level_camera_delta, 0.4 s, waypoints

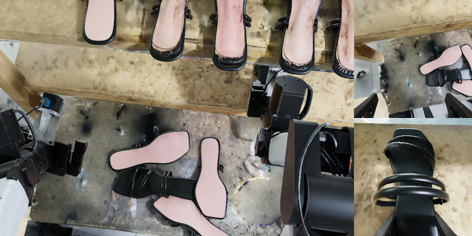R 210 811 372, 8 60 80, 100 -1 -9, 49. L -238 770 229, 16 82 55, 96 1 -28, 94. Camera 1069, 0 94 34, 100 0 0

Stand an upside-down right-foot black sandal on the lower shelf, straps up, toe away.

R500500500500500501532 L499500501500500500501
